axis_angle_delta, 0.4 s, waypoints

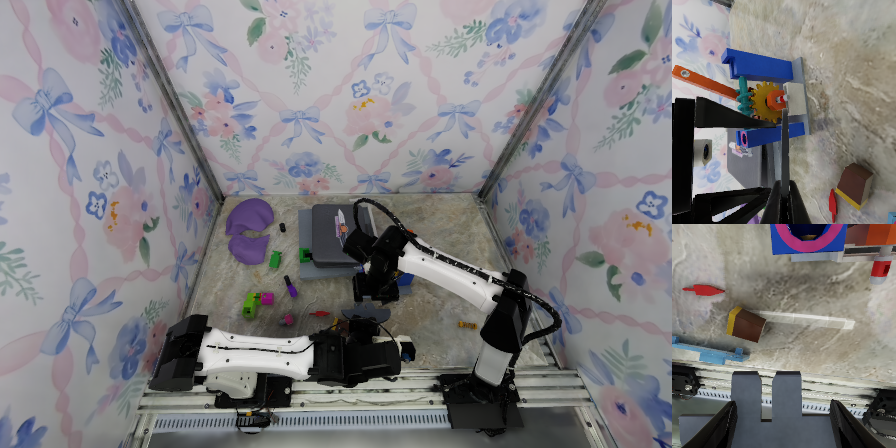R 191 -14 172, -11 10 -99, 5 -99 -11, 68. L 125 -9 193, 70 -40 -59, -62 6 -78, 5. Camera -116 85 900, 62 -1 -78, -1 -100 0

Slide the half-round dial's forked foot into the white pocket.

right position: -1.6 -8.7 2.5; rotation: 0.36 -0.93 -0.04 32.9; gripper: 6.8
left gripper: 0.0
